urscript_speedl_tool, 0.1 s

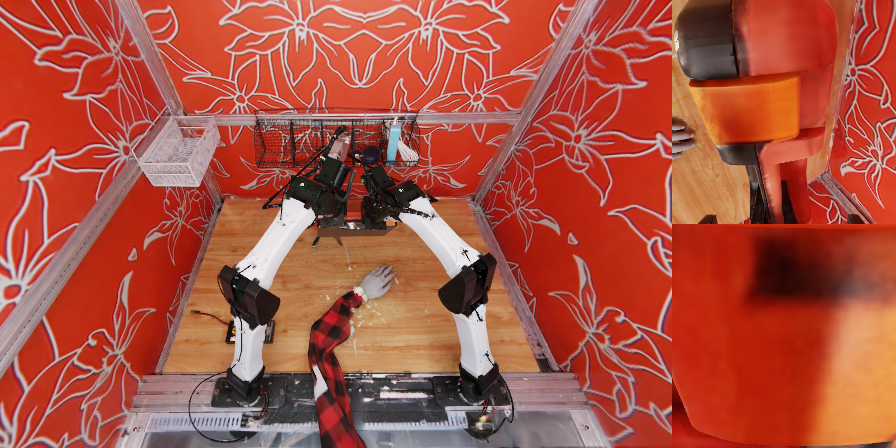R 91 662 571, -25 86 44, 5 46 -88, 15. L 12 605 546, 28 82 51, 0 -53 85, 57. Camera 882, 0 77 64, 100 0 0

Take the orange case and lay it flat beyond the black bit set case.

speedl(in_tool([-0.002, 0.026, 0.012, -0.11, 0.01, -0.02]), a=5) # right
rq_move(255) # right
speedl(in_tool([-0.023, -0.010, 0.072, -0.07, -0.03, 0.04]), a=5) # left
rq_move(101) # left
